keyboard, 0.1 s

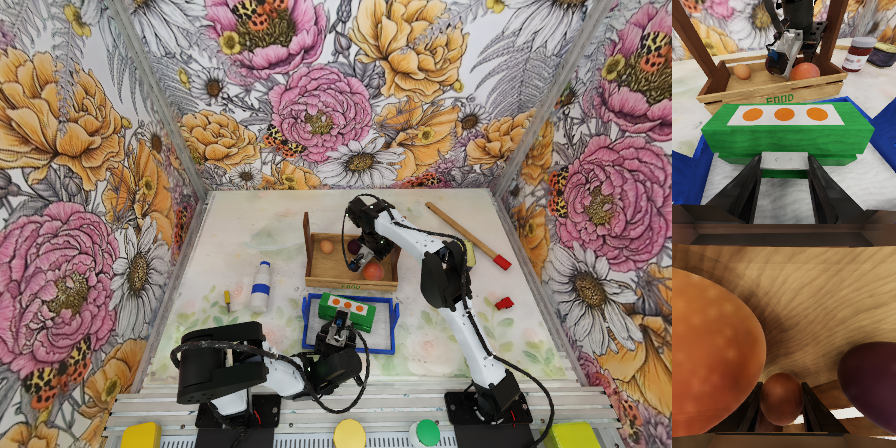R 140 858 571, 21 96 18, -69 2 72, 41. L 19 837 322, 26 38 89, 96 1 -29, 46. Camera 889, 0 78 63, 100 0 0

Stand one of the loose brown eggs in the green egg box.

R> x3 L> w1 x4
